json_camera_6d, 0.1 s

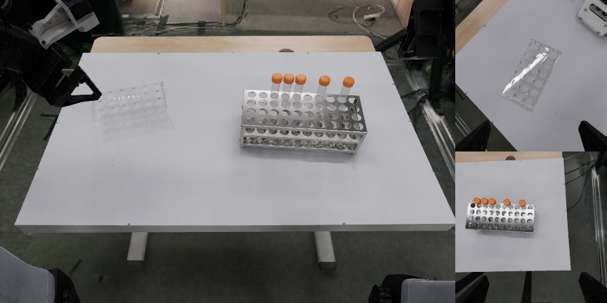R 268 -125 409, -3 10 99, 100 0 3, 95. L -251 -124 557, 36 14 92, 67 64 -36, 95. Camera 570, 0 -58 -82
{"right": {"position": [0.268, -0.125, 0.409], "rotation": [0.000, -0.995, 0.101, 1.000, 0.003, 0.026], "gripper": 0.095}, "left": {"position": [-0.251, -0.124, 0.557], "rotation": [0.644, -0.753, -0.135, 0.675, 0.642, -0.364], "gripper": 0.095}}

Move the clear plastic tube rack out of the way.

{"right": {"position": [0.268, -0.125, 0.409], "rotation": [0.000, -0.995, 0.101, 1.000, 0.003, 0.026], "gripper": 0.095}, "left": {"position": [-0.240, -0.136, 0.604], "rotation": [0.775, -0.520, -0.359, 0.378, 0.837, -0.396], "gripper": 0.095}}
